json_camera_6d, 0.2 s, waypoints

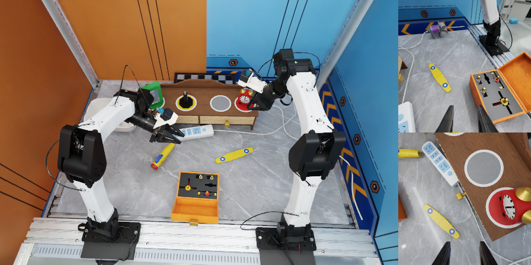R 195 -104 866, -45 30 84, 50 -70 51, 33. L -69 20 818, 88 45 13, -32 78 -53, 28. Camera 905, -2 -54 -84
{"right": {"position": [0.195, -0.104, 0.866], "rotation": [-0.744, -0.647, -0.168, 0.495, -0.702, 0.512], "gripper": 0.033}, "left": {"position": [-0.069, 0.020, 0.818], "rotation": [0.340, -0.427, -0.838, -0.321, 0.785, -0.530], "gripper": 0.028}}

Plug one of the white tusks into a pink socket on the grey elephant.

{"right": {"position": [0.173, -0.075, 0.847], "rotation": [-0.806, -0.587, -0.078, 0.480, -0.724, 0.495], "gripper": 0.032}, "left": {"position": [-0.069, 0.020, 0.818], "rotation": [0.340, -0.427, -0.838, -0.321, 0.785, -0.530], "gripper": 0.028}}
